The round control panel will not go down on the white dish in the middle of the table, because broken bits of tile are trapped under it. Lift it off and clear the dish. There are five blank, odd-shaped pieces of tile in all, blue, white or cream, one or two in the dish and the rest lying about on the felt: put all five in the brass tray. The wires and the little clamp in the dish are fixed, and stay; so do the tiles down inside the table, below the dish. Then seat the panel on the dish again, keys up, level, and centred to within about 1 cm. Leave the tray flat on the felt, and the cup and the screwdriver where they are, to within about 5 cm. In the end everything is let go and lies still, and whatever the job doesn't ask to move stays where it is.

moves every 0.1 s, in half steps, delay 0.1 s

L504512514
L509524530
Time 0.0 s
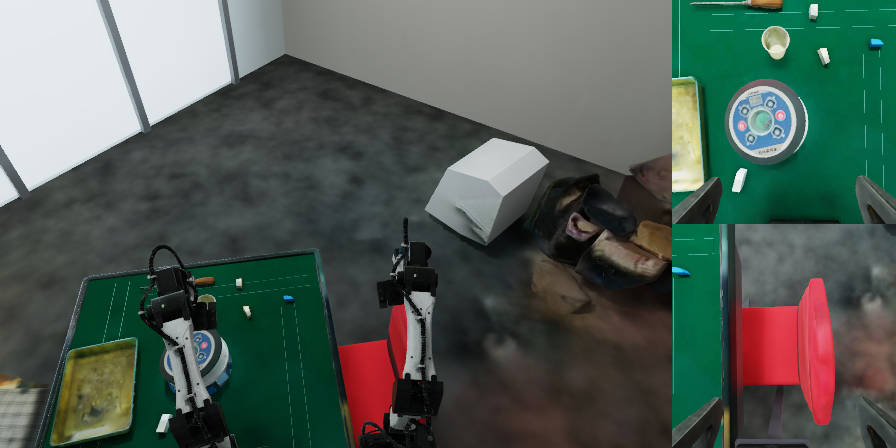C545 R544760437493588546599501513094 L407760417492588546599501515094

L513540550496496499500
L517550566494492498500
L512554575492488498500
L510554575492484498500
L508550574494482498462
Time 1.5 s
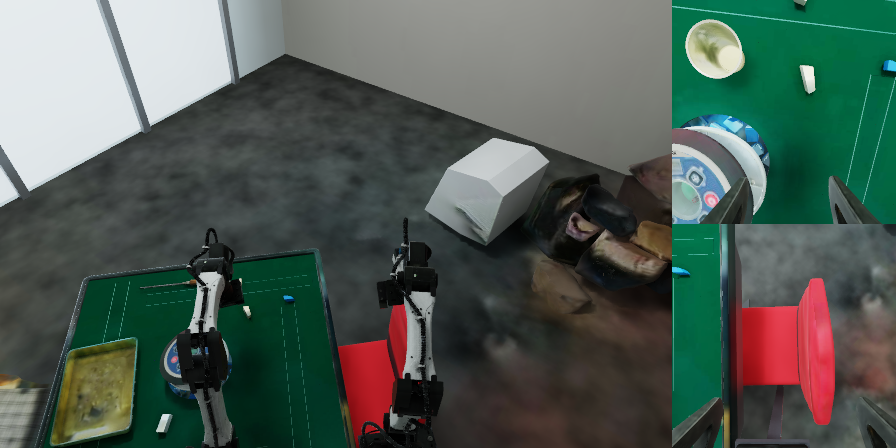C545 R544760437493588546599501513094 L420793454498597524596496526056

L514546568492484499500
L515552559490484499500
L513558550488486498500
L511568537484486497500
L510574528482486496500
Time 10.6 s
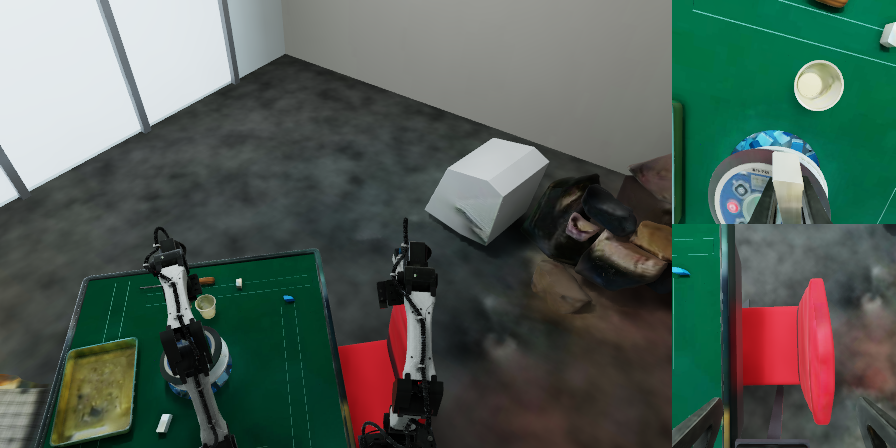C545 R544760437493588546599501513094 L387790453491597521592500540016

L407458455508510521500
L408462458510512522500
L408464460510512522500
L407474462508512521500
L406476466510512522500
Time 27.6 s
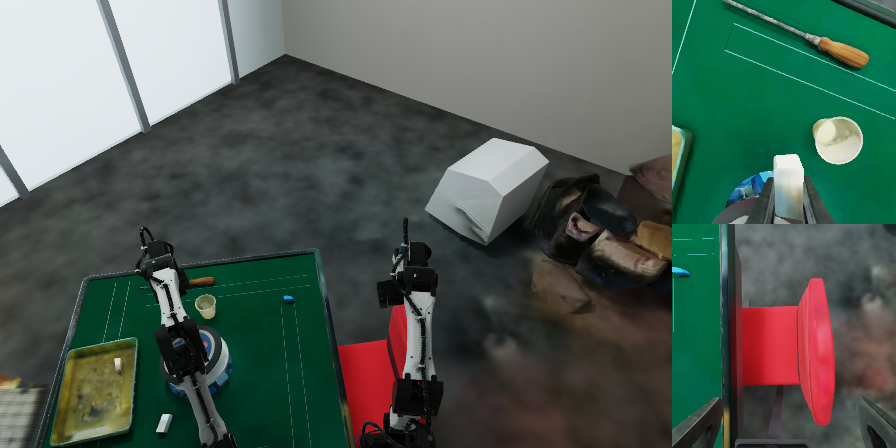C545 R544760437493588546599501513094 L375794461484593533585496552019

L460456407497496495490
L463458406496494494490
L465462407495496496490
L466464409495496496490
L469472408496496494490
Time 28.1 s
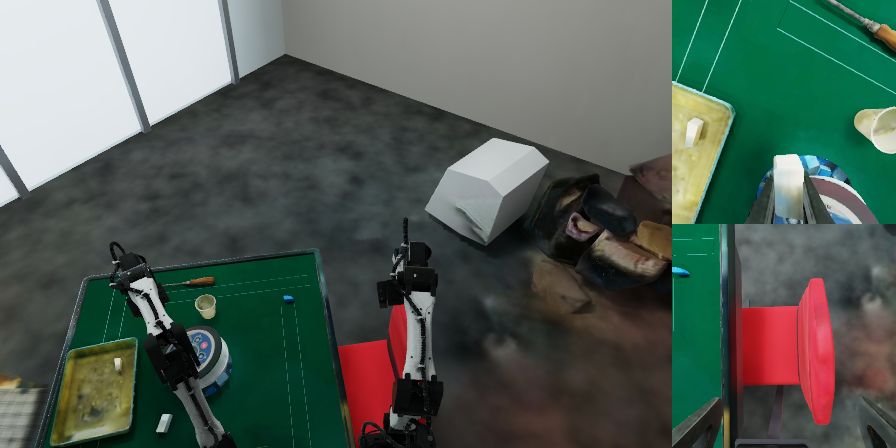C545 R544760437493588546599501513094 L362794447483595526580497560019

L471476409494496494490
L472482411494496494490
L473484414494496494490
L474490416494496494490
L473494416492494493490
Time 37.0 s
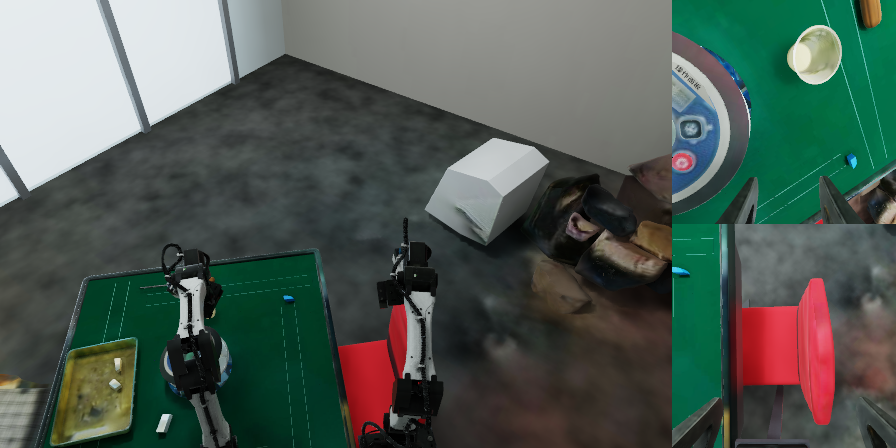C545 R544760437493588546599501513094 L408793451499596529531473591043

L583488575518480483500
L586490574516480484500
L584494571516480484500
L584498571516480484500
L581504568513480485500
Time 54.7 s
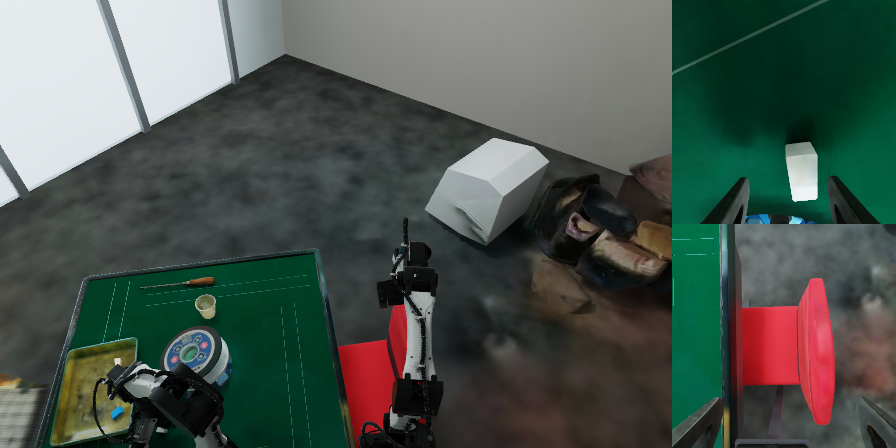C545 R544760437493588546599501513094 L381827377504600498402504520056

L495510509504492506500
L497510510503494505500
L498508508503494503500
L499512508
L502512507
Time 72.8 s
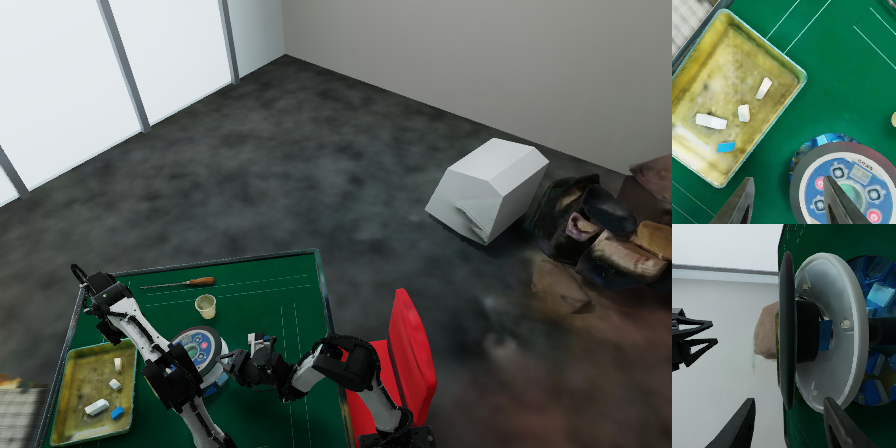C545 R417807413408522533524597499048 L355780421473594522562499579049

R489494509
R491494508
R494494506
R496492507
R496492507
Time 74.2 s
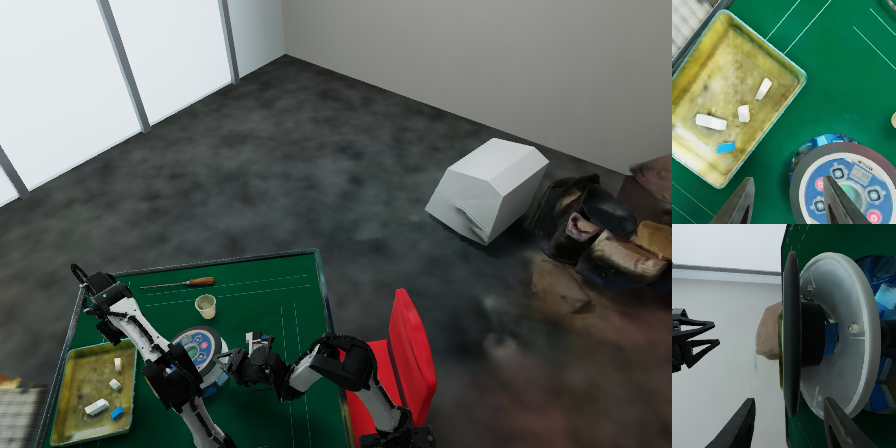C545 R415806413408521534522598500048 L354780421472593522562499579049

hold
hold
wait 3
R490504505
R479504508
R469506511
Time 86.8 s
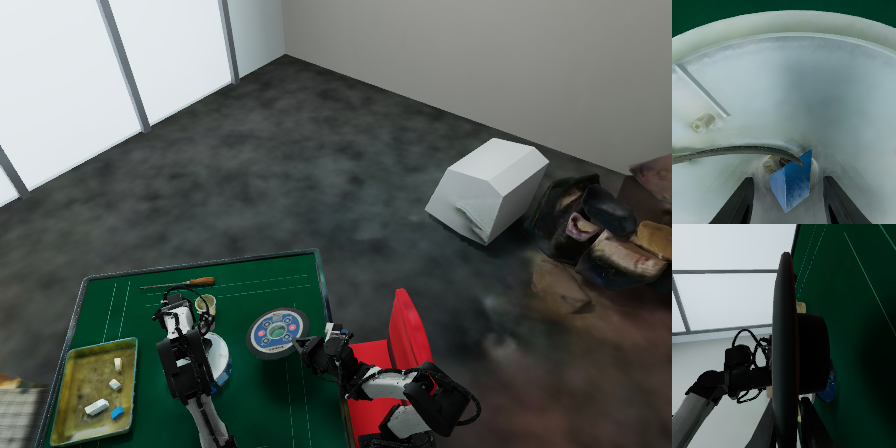C545 R470794423424524560519597484016 L395823423500600501595500470049

R500492500 L501498492
R498494499 L501498492
R498494499 L501498492
R498494499 L501498492
R500496500 L500498494
R500496500 L499498496
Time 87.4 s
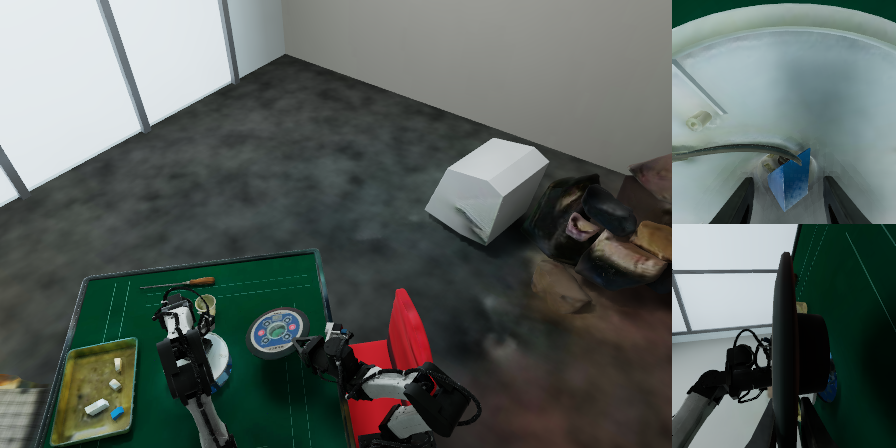C545 R470794423424524560518597485016 L396823422501600500595499470049

R498496499
R498496499
R500496500
R500496500
R498496499 L499498504
R498496499 L499498504
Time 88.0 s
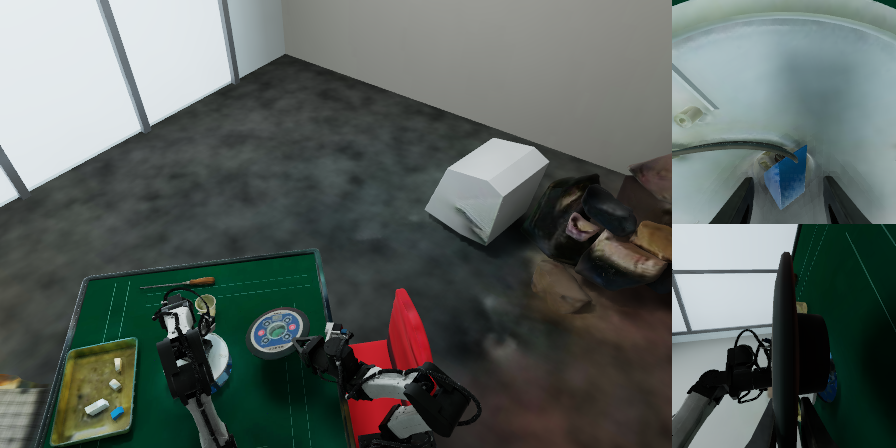C545 R470794423424524560518597485016 L396823422501600499595499470049

R500496500
R500496500
R498496499
R498496499 L497502501
R498496499 L497506501
R500496500 L497510501500500500495
R498496499 L497510501502500501495
R498496499 L497508503502500501494
R500496500 L497506503502500501494
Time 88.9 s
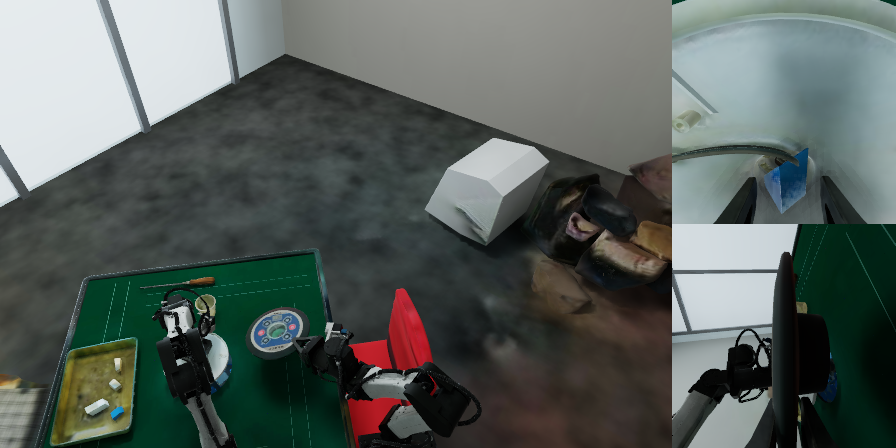C545 R470794423424524560518597485016 L396824422501600498595498470044

R500496500 L497506503502500501494
R498496499 L497506503502500501494
R498496499 L497504503504500501494
R498496499 L497504503504500501494
R500496500 L497504503504500501494
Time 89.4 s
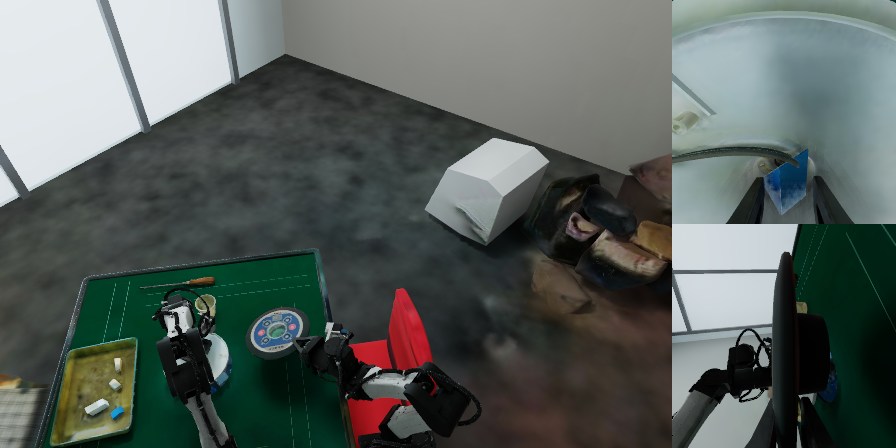C545 R470794423424524560518597485016 L396824422502600498595498470033

R500496500 L497504503504500501494
R500496500 L497504503504500501494
L499504502502500501494
L500504500502500501494
L500504500502500501495
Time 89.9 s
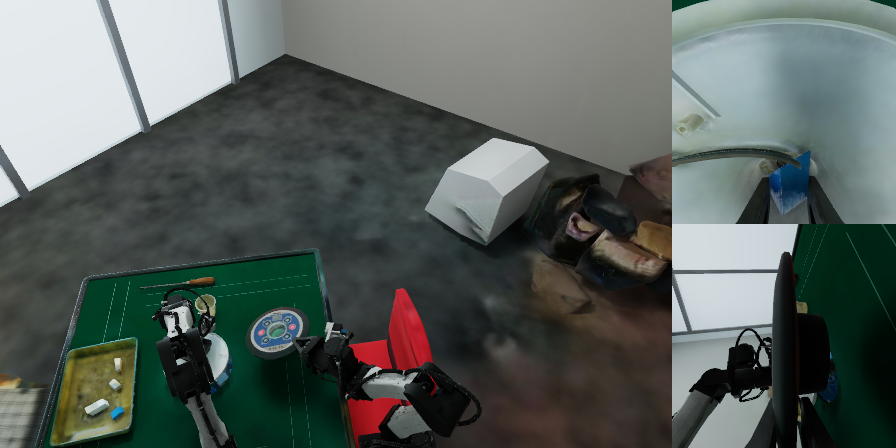C545 R470794423424524560518597485016 L396824422501600498595498470026

L500504500502500501495
L499484496502500501507
L496466492
L493438489
L490410484501498503500
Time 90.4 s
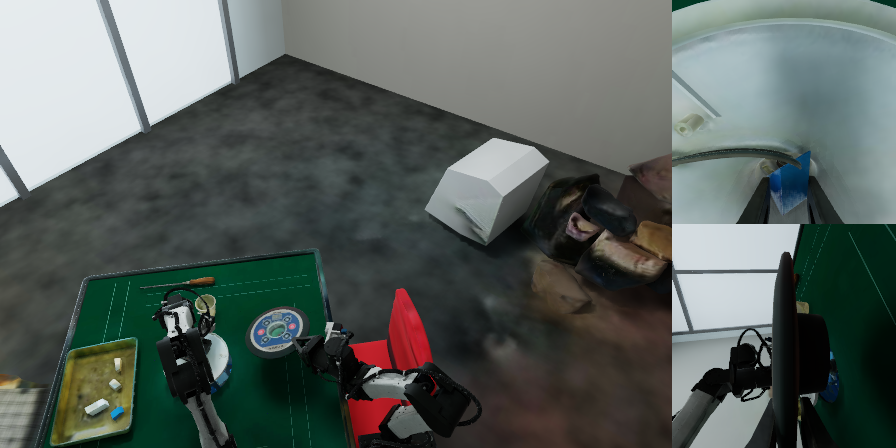C545 R470793423424523560518597485016 L396824422501600498595498470026

L481388479503496503500
L475378473504494506500
L461392464503494505500
L450410461499494504500
L437434461499496504500
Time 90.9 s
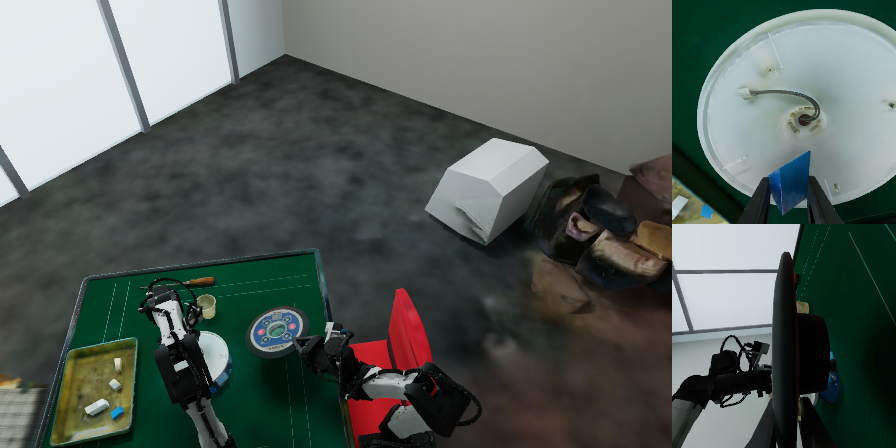C545 R470793423424523560518597485016 L387808421499600502597502477026

L430450463499496504500
L426470468499498502500
L423482473497498501500
L421494479497500501500
L420496481497500501500
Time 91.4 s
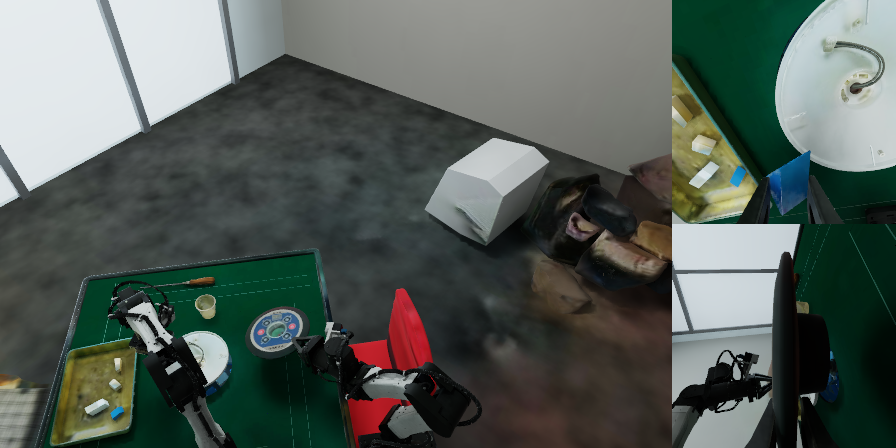C545 R470793423424523560518597485016 L372803416495600504599505484026

L420494481499500502500
L417490484501500503500
L419492484501498503500
L419494484501498503500
L421496485499498502500
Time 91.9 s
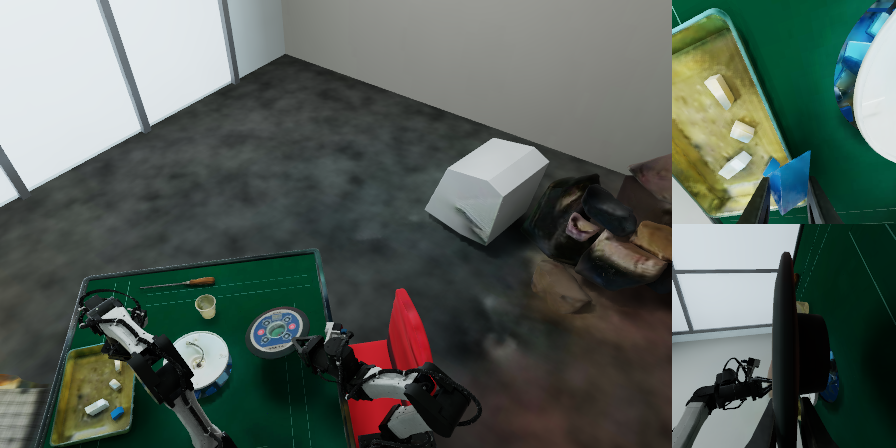C545 R470793423424523560518597485016 L354804412492600505599508490026

L421494485499498502500
L421494483499498502500
L424494482500498500500
L425498480500498500500
L425502480500498500500
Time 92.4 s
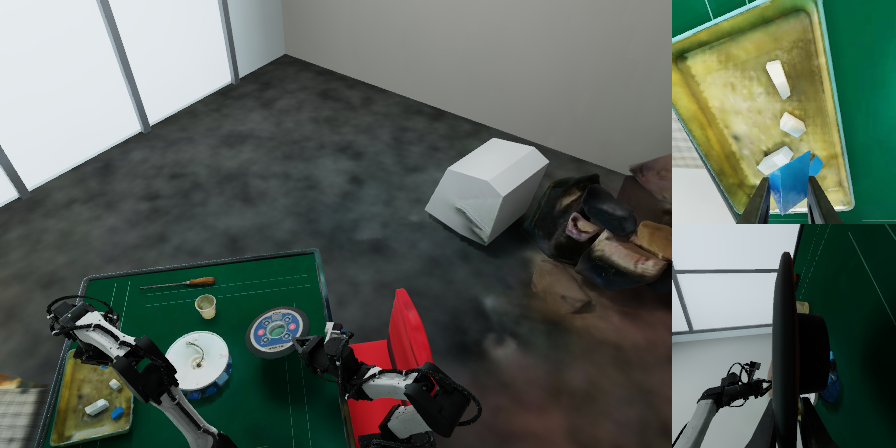C545 R470793423424523560518597485016 L333804409488599507599513496026

L432518482499496497500
L436530484499496497500
L452552485499496497500
L466564487501496498500
L478548495
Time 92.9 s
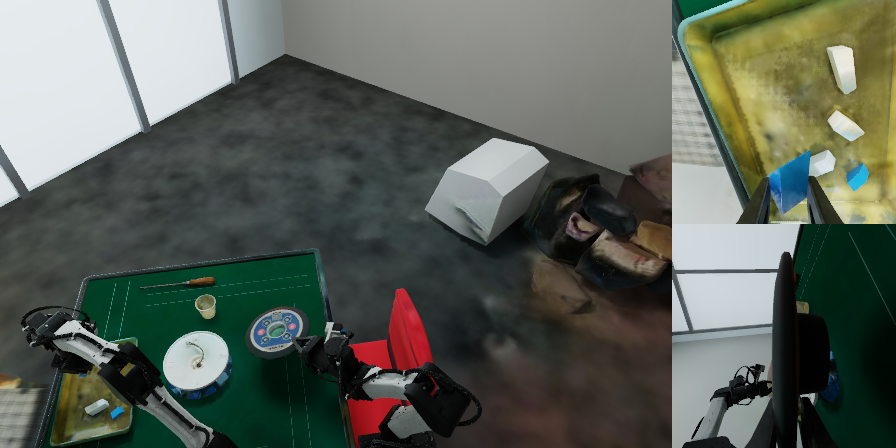C545 R470793423424523560518597485016 L321810406487599506599513502026

L484550503
L485550508
L489554507503500503500
L489540507
L489532507
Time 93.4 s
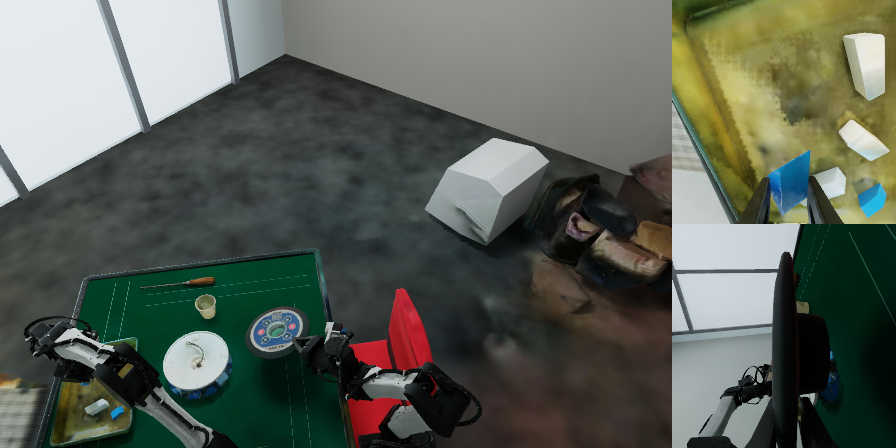C545 R470793423424523560518597485016 L320820405488599505599512503026

L487522506504500506500
L490520505
L492520504
L492514504
L494514504
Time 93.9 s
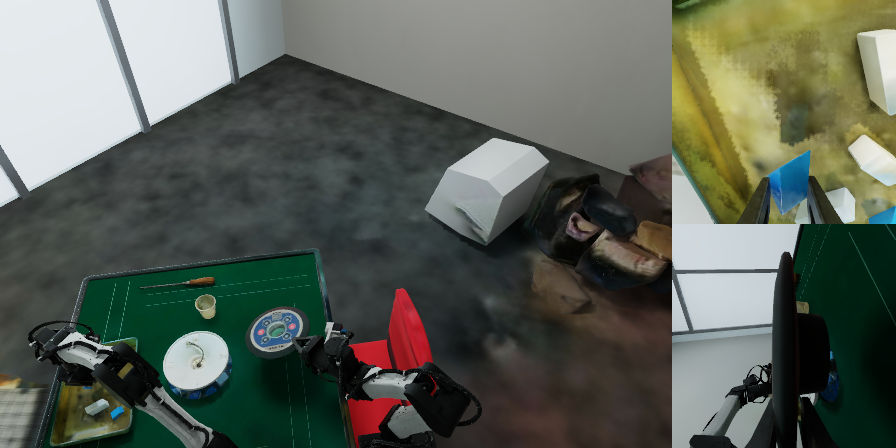C545 R470793423424523560518597485016 L319825405487599506599513503026

L494516504
L497516503
L497510503502500501514
L497508503502500501511
L497506501502500501506
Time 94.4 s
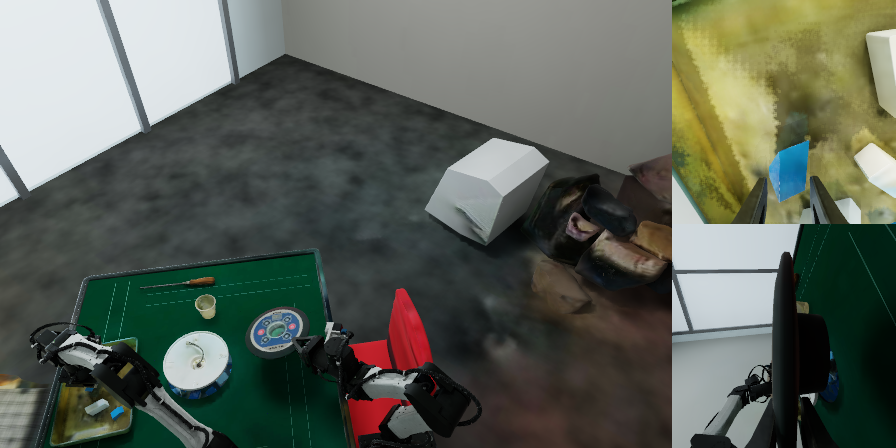C545 R470793423424523560518597485016 L319827405486599506599514503038

L499506502
L499506502
L500506500
L500504500
L500504500
L500504500
L500504500
L500504500
L500504500
L502504501
L500504500
L502504501
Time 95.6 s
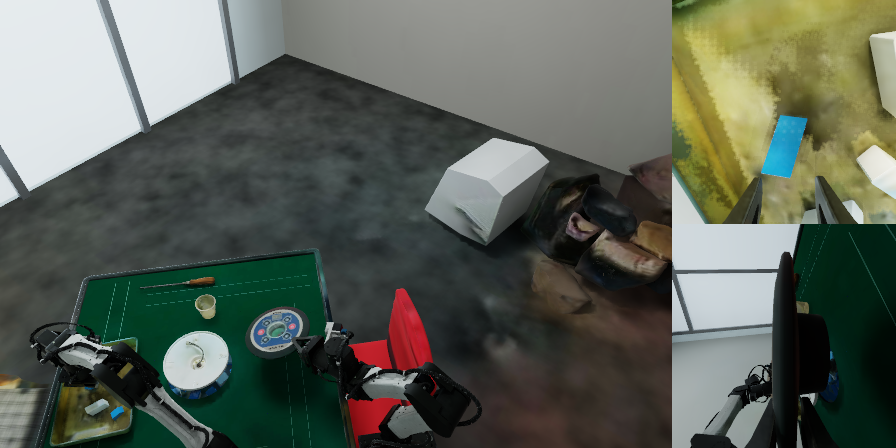C545 R470793423424523560518597485016 L319827405486599506599514503037

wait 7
R479500500502496501490 L502482501
R461500498503494503490 L506464502
R432500495503490505490 L510438503504496499500
R411498495504488506490 L511410504509492499500
R398480499507486511490 L520388504513488500500
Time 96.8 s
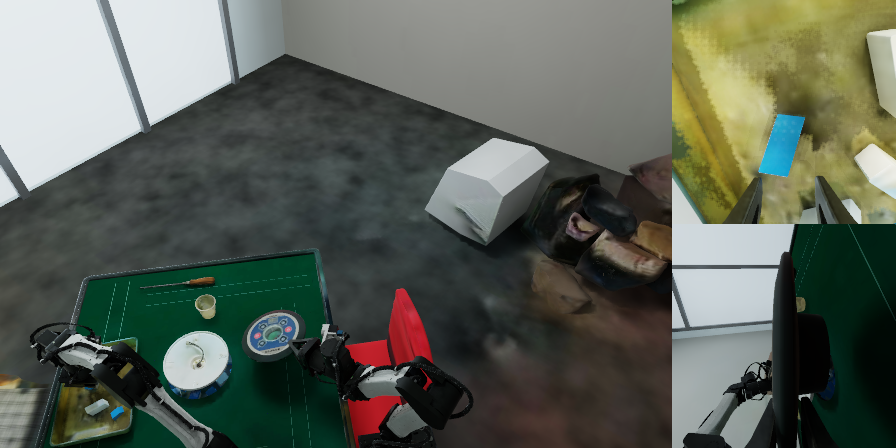C545 R464799421421527555521596484016 L319825405486599506599513503037

R395460506512488516490 L530374503515486500500
R394454508512490521490 L546370502517484499500
R396458504513490519490 L551364504518484502500
R394468502509490518490 L561370507518482502500
R397474500508490515490 L572384506519484500500
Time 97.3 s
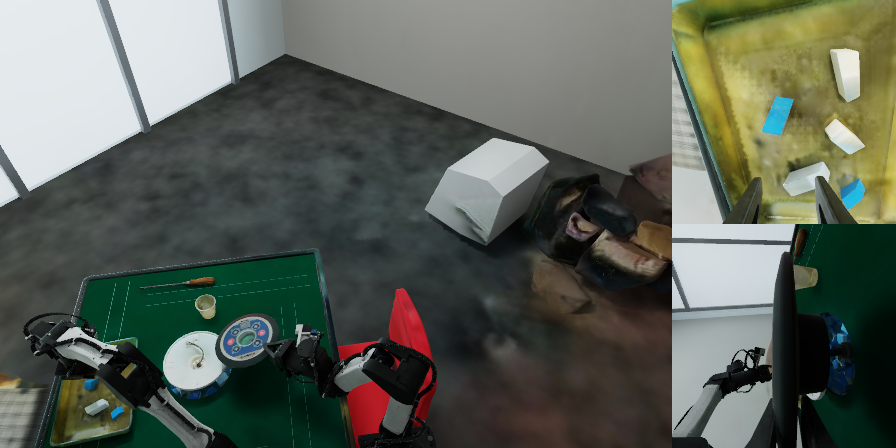C545 R447797420415521549517598489016 L323811405486598511599513511037

R397476500508490515490 L586404507516484497500
R398478499508490513490 L597422506514484494500
R396480496508488513490 L601432512514484494500
R396484496508488513490 L601434512516484497500
R397494494506486513490 L598432510518484497500
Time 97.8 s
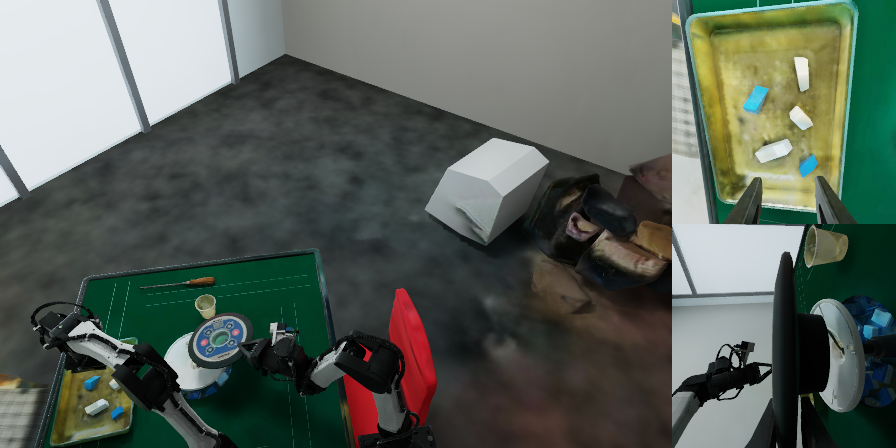C545 R429796420411514543512599493016 L336798405485597517597511521037

R398502490507486511490 L593432511519484500500
R413522489506486508490 L591432512519484500500
R428540487504490508490 L591436510519484500500
R451548489504492506490 L591438512519482500500
R465546491504496506490 L592440509519482500500
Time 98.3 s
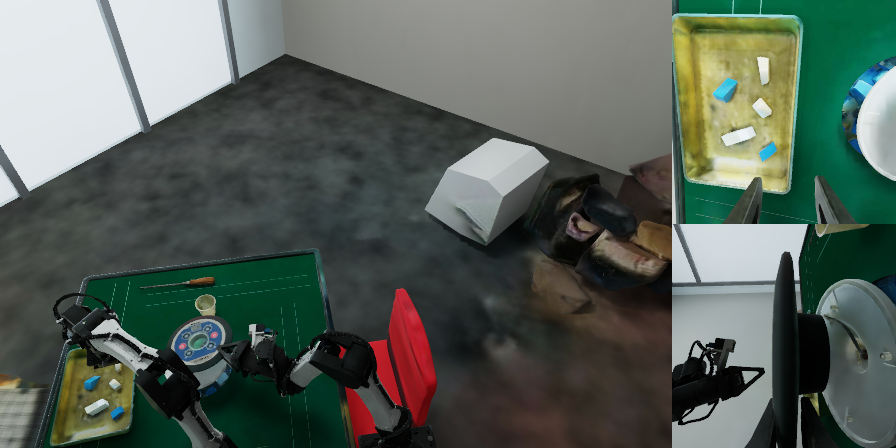C545 R415802420408511538509599495016 L353790406485596523595508530037

R475528492504496506490 L592440509519482500500
R477510493506496508490 L590440508520482498500
R479496493506496508490 L591442506518482497500
R479492493506496508490 L589446503516482497500
R479496493504496506490 L570460497512486495500
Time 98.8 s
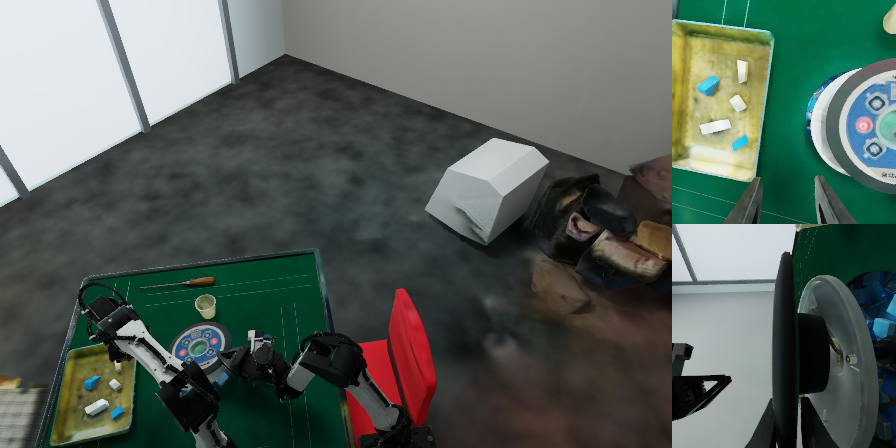C545 R414808419408511537509599495016 L368781408481593530592506539037

R479500493505498504490 L561466494509486497500
R479502493 L553470492509486497500
R481504494 L553470492508488496500
R481504494 L545472491506492500500
R481504494 L537472491506492500500
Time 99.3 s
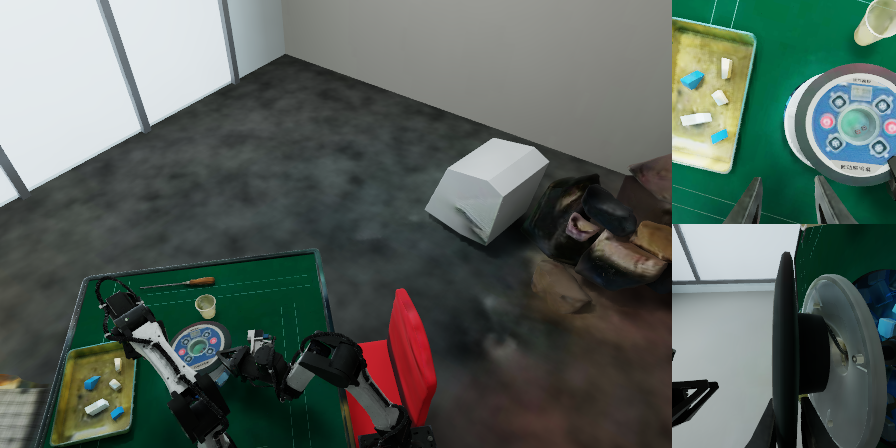C545 R414807419408509537508600495016 L378777409482592534590502544037

R481504494 L533476490504492501500
R481504494 L533478490504492501500
R485504495 L531478489504492501500
R490500499 L527478488503494503500
R495498503 L525478487503494503500
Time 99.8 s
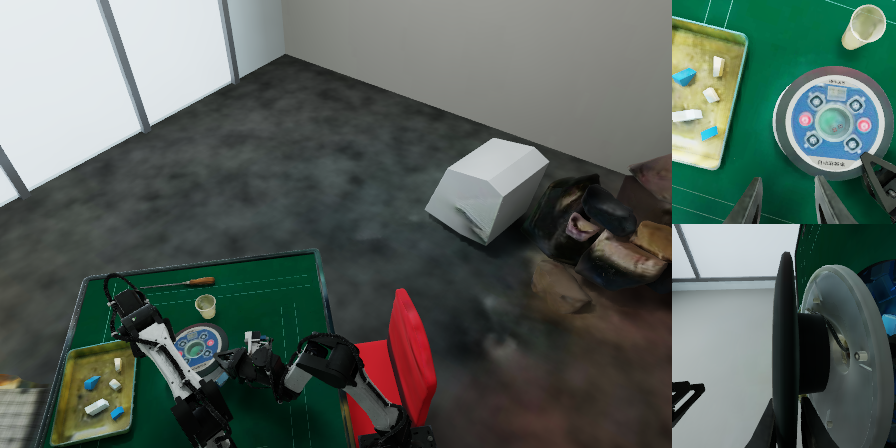C545 R412808418407509536508600495016 L382775410482591536589499546037

R499496504 L525478487503494503500
L521480488503494503500
L515482486501494504500
L513484487501496504500
L511486487
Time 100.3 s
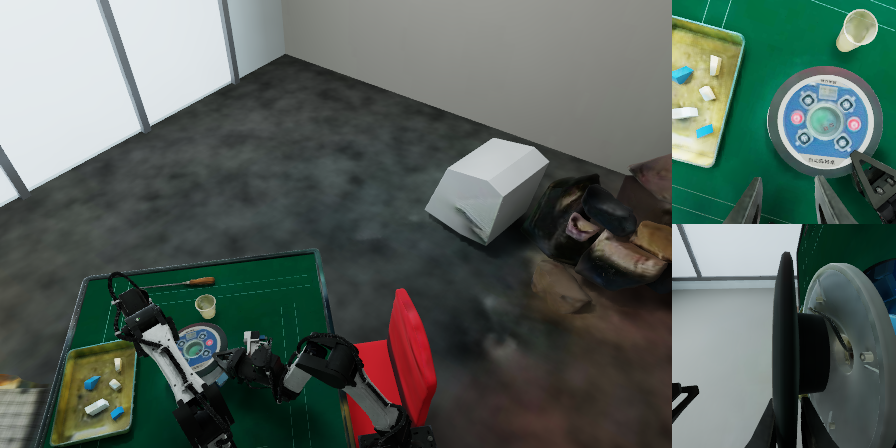C545 R411808418407508536507600496016 L384774410482591537588498548037

L511486487
L511486487
L510484489
L508484488501498504500
L508484488501498504500
L508484488501498504500
L508484488500498506500
L508482488500498506500
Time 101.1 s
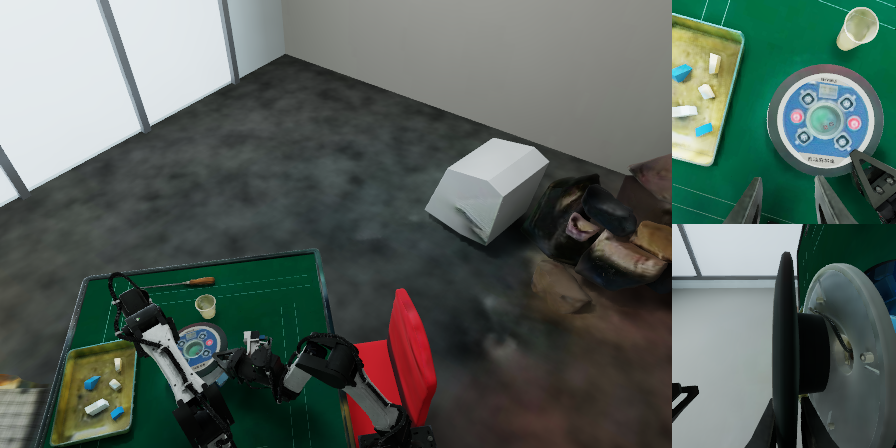C545 R411808418407508536507600497016 L385774409482591537588498548037

L507484490
L507486492
L506486494
L506486494
L504486493
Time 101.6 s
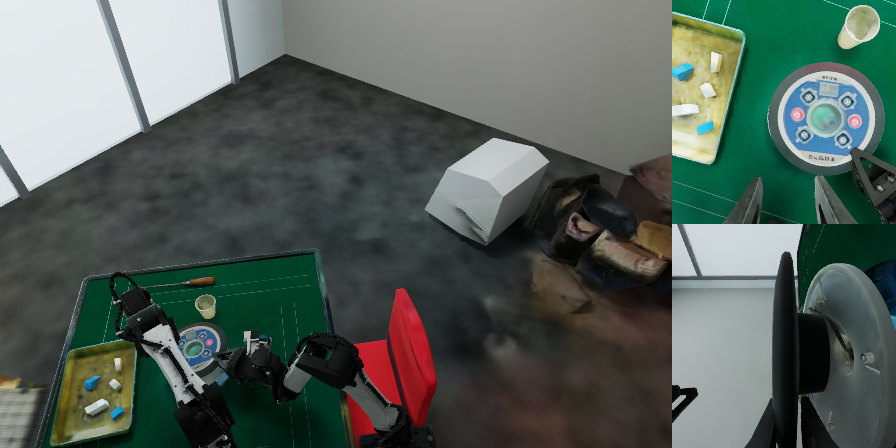C545 R411807418407508536507600497016 L385774409482591536588499548037

L504486493
L504486493
L504486493
L504486493
L504486493
L503490497
L501494498
L499496502
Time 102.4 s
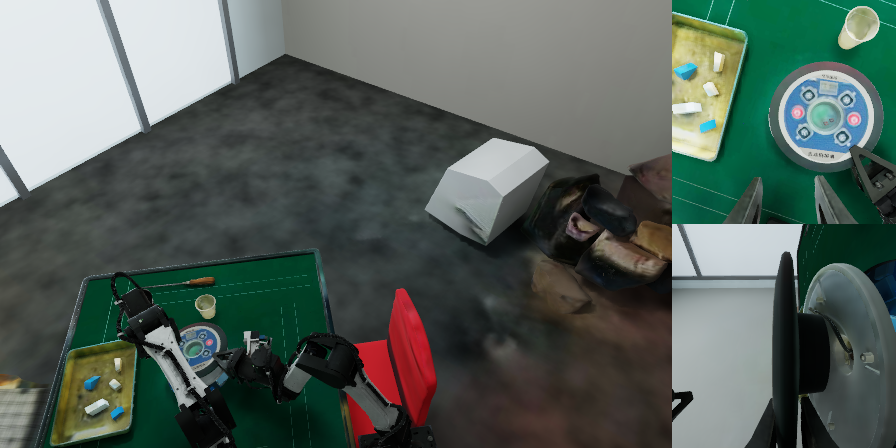C545 R411808418407508536507600497016 L386773408480591536587500549037

L499496502
R496512499 L499496502
R494522498 L499496502
R494534498 L499496502
R499538496 L499496502
R499532496 L497496501
